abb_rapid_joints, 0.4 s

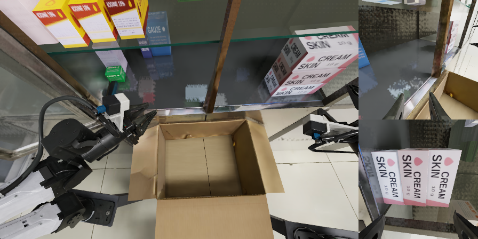R joints 11 63 29 27 1 -90, 370 -332 248, 98 18 -11, 11 2 99, 91. L joints -34 65 28 31 9 1, 303 169 249, 74 -67 -9, -67 -74 1, 30. Camera 120 35 600, 41 11 -90, 12 -99 -7
T_ROB_R: MoveAbsJ [11.2,62.7,28.6,27.3,1.3,-89.9], vmax, fine, tool0;
T_ROB_R: g_MoveTo 91.2;
T_ROB_L: MoveAbsJ [-33.8,64.7,28.5,30.8,8.7,0.7], vmax, fine, tool0;
T_ROB_L: g_MoveTo 30.2;

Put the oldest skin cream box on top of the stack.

T_ROB_R: MoveAbsJ [11.2,63.3,27.9,26.2,1.3,-89.7], vmax, fine, tool0;
T_ROB_R: g_MoveTo 91.8;
T_ROB_L: g_MoveTo 29.9;
